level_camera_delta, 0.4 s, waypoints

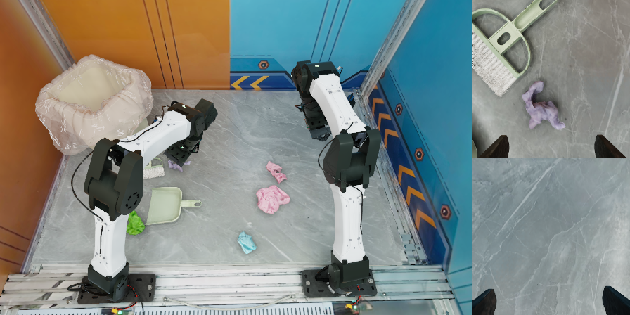R 285 712 569, 40 92 6, 14 1 -99, 91. L -172 768 503, -35 90 25, 48 -5 87, 72. Camera 851, 2 85 53, 100 -2 0

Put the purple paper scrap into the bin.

R499500500500500500501 L503524491494499500499
